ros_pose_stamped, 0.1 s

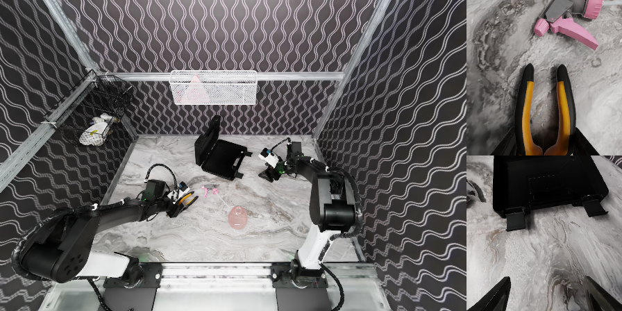R 429 -216 86, 37 62 -69, 85 -53 -2, 74. L 284 178 17, 41 -45 -80, -72 -69 2, 54. Camera -56 -62 799, 63 0 -78, 0 -100 0
right_pose: {position: {x: 0.4286, y: -0.2156, z: 0.0857}, orientation: {x: -0.806, y: -0.443, z: -0.339, w: 0.197}}
right_gripper: {position: 0.0745}
left_pose: {position: {x: 0.2841, y: 0.1775, z: 0.0171}, orientation: {x: 0.873, y: -0.369, z: 0.290, w: 0.134}}
left_gripper: {position: 0.0537}

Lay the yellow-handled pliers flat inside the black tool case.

right_pose: {position: {x: 0.4286, y: -0.2158, z: 0.0857}, orientation: {x: -0.806, y: -0.444, z: -0.339, w: 0.196}}
right_gripper: {position: 0.0753}
left_pose: {position: {x: 0.2913, y: 0.1749, z: 0.0626}, orientation: {x: 0.872, y: -0.357, z: 0.308, w: 0.131}}
left_gripper: {position: 0.0300}
